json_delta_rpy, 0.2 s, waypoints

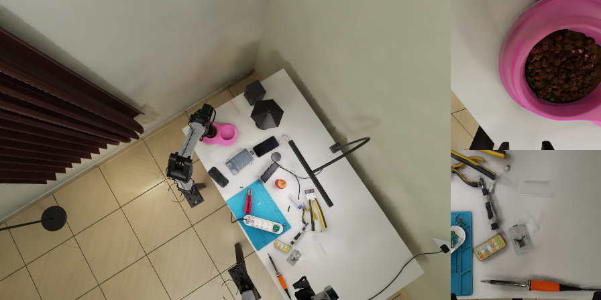R 274 -343 309, 47 2 -88, 1 -100 -1, 95. L 236 507 96, -6 -2 -100, 91 -40 -5, 24. Camera 207 216 1360, 7 12 -99, 85 -52 -1

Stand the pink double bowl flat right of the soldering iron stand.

{"right": {"position": {"x": -0.1, "y": 0.1, "z": 0.2}}, "left": {"position": {"x": 4.7, "y": 18.4, "z": 1.5}, "rotation": {"roll": 0.7, "pitch": -2.9, "yaw": 0.9}, "grip": 0.26}}
